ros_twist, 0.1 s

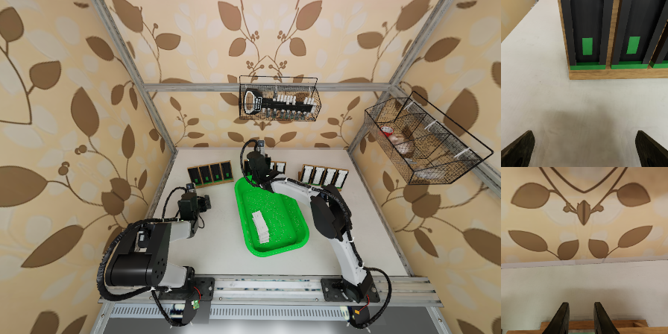R 544 21 175, 96 -7 -28, -7 -100 0, 24. L 361 340 43, 80 19 -56, 22 -97 -2, 94. Camera -47 61 792, 63 1 -77, 1 -100 -1

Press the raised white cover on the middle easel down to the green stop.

right_twist: {linear: {x: -0.016, y: -0.011, z: -0.066}, angular: {x: -0.02, y: 0.01, z: -0.03}}
right_gripper: {position: 0.023}
left_twist: {linear: {x: 0.000, y: 0.000, z: 0.000}, angular: {x: 0.00, y: 0.00, z: 0.00}}
left_gripper: {position: 0.094}
